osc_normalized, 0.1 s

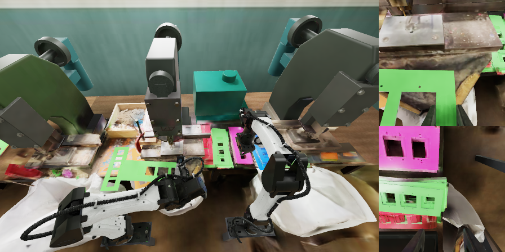R 317 -288 200, -1 0 -100, -100 -1 1, 43. L 202 24 218, 79 -7 -61, -7 -100 2, 22. Camera -88 8 873, 66 -4 -75, -5 -100 0

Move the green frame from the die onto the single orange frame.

[0.000, 0.000, 0.000, 0.000, 0.000, 0.000, 0.05, 0.001, 0.053, 0.007, -0.009, -0.008, -0.022, 1.00]
